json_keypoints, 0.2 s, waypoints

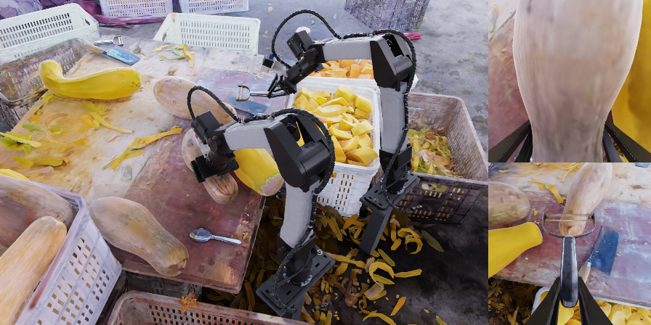R 478 -168 469, 51 50 -70, 69 -72 -1, 24. L 368 189 403, 44 -11 -89, -25 -97 0, 80. Camera -281 673 1210, 53 -50 -69, -68 -73 1
{"right": {"points": [416.0, -228.3, 553.0, 462.3, -152.4, 469.3, 493.0, -184.5, 469.1]}, "left": {"points": [316.0, 202.3, 510.4, 355.8, 140.6, 403.1, 381.0, 237.2, 403.4]}}

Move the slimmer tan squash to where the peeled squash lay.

{"right": {"points": [416.0, -228.5, 552.8, 465.9, -156.6, 469.1, 489.2, -180.9, 468.8]}, "left": {"points": [331.3, 197.7, 507.8, 386.3, 155.9, 405.5, 400.9, 212.0, 406.8]}}
